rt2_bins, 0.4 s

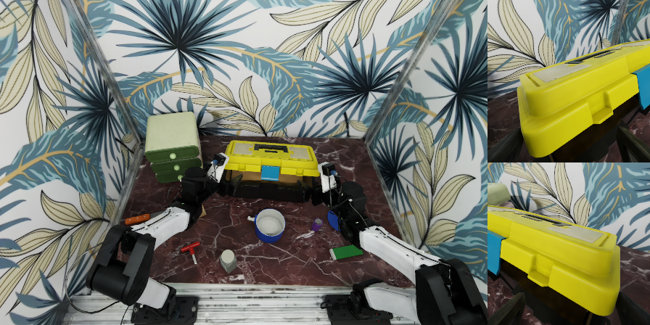R 373 -185 198, 88 39 -25, 41 -91 0, 89. L 406 106 201, 76 -60 -25, -62 -79 -1, 89. Camera -102 68 904, 61 -2 -79, -1 -100 1

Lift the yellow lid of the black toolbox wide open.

0 158 126 157 128 128 128 0 158 123 157 128 127 128 0
